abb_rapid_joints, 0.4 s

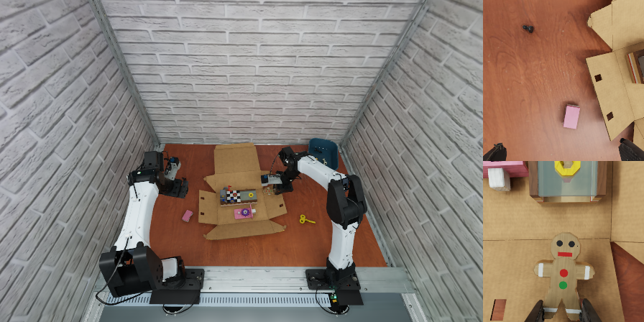R joints 20 117 92 -60 -18 -74, 364 -113 78, -4 32 -94, 100 8 -2, 31. L joints 10 74 70 -62 8 18, 294 327 203, 41 -7 -91, -17 -99 0, 85. Camera -124 64 901, 63 -1 -78, 0 -100 1
T_ROB_R: MoveAbsJ [20.2,116.6,91.9,-60.3,-18.1,-73.8], vmax, fine, tool0;
T_ROB_R: g_MoveTo 31.1;
T_ROB_L: MoveAbsJ [10.2,74.0,69.9,-61.9,7.9,18.2], vmax, fine, tool0;
T_ROB_L: g_MoveTo 85.1;

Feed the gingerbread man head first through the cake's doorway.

T_ROB_R: MoveAbsJ [22.5,120.5,94.7,-59.3,-18.9,-74.9], vmax, fine, tool0;
T_ROB_R: g_MoveTo 26.4;
T_ROB_L: g_MoveTo 84.9;
